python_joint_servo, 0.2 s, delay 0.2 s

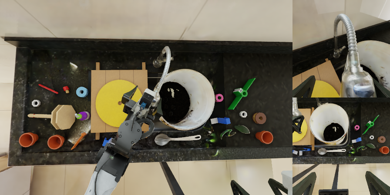R joints -14 78 99 -83 -6 -12, 281 -281 371, 47 -1 -88, 0 -100 2, 92. L joints -29 117 73 20 0 -1, 510 -49 200, 81 -44 -39, -47 -88 0, 92. Camera 459 -10 692, 8 -7 -99, -1 -100 6
right.servo_j([-0.239, 1.356, 1.720, -1.448, -0.098, -0.216])
right.gripper.move(0.092)
left.servo_j([-0.502, 2.037, 1.281, 0.358, -0.007, -0.010])
left.gripper.move(0.092)

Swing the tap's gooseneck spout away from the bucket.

left.servo_j([-0.317, 2.040, 1.312, 0.304, 0.282, 0.119])
